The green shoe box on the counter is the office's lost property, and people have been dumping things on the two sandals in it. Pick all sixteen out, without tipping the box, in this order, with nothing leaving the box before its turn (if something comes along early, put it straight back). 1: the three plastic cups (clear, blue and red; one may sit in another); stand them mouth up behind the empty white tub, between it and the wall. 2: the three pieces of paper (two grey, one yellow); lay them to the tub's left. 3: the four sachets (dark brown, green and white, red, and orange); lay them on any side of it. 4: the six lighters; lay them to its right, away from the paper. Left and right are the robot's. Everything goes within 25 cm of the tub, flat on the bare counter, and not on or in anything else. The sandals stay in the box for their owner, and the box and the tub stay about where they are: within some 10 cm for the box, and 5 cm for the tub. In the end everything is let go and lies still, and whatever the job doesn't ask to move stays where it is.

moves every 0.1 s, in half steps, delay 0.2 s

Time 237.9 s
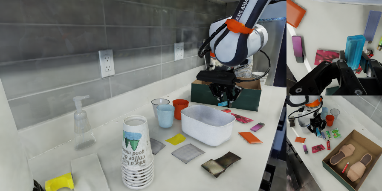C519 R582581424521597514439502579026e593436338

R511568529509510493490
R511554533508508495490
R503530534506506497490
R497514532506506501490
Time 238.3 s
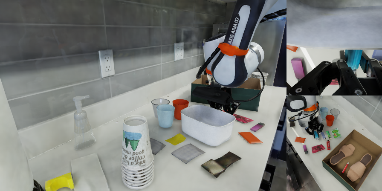C519 R583593422527595516442502582026e582441341

R493504531506504501490
R493500527506504503490
R492500525504504502490
R494500525504504502490
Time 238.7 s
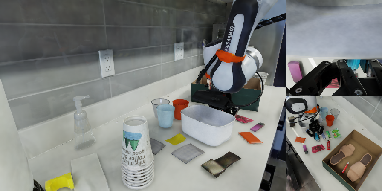C519 R584594423527595517443502582026e579443342

R496500520
R497502514
R499502508
hold
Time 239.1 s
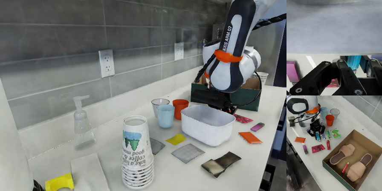C519 R583594426527595518444500583026e578444343

hold
hold
hold
hold
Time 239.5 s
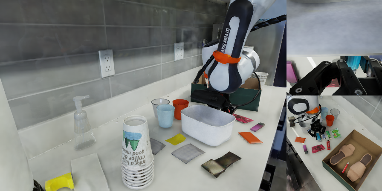C519 R583595426527595518444500583026e578444343

R500500498500500502514
R500500498500500502507
R500500498500500502507
R500500496
R500500496
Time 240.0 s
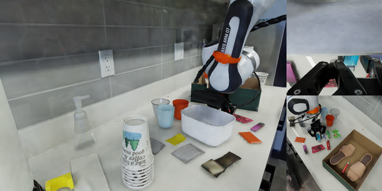C519 R583594426527595518444500583032e578444343

R499500494
R499500494
R500500496
R500498496
hold
R495468494
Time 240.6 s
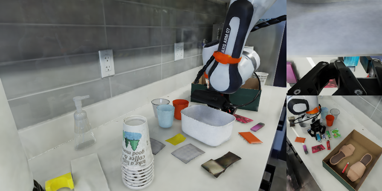C519 R583595426527595518444500583032e579443342

R491440493
R493390493
R495358488
R496384482494502503500
R514390497491512509500
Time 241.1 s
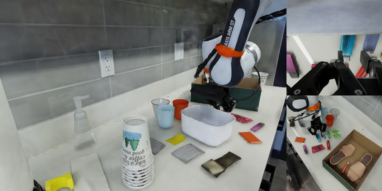C519 R583583429529593522443498582032e585440339

R538392522491522513500
R571402565492540517500
R581420588492550525500
R570446578494542521500
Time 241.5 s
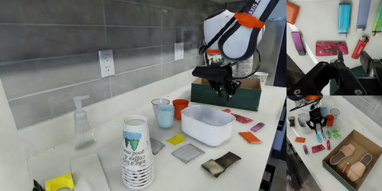C519 R589566433526595517454497589032e610433337

R573464587494542517500
R578468599493544515500
R592472622495552515500
R604480636496558519500
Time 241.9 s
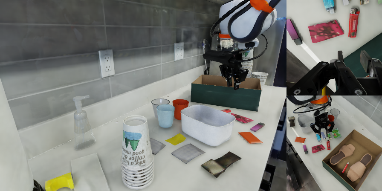C519 R602560446518598510476495597032e628435345

R611494646494564521500
R613504650494568523500
R607510648494566521507
R601512645494562519507
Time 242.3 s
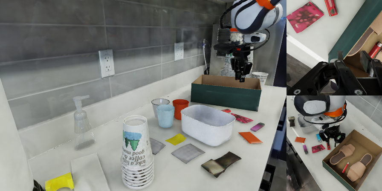C519 R616559461510599504504495600032e640442354

R580510623495550515506
R565502604497540510500
R539494573498526502500
R523482548498516498500
